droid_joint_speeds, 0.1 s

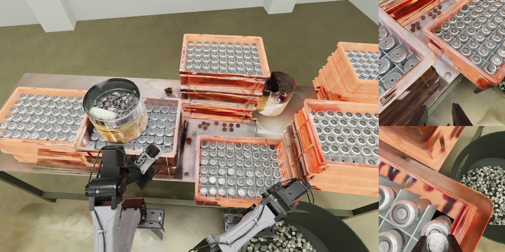R joints -54 24 27 -57 -2 10, 104 -354 113, 37 -45 -81, -87 -48 -13, 23. L joints 6 33 60 -79 38 39, 132 145 275, 55 -55 -64, -71 -70 -1, 26. Camera -149 15 969, 55 3 -83, 6 -100 1

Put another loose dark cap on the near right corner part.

[-0.03, 0.01, 0.01, 0.00, -0.02, 0.00, 0.86, 0.00, 0.00, 0.00, 0.00, 0.00, 0.00, 0.71]
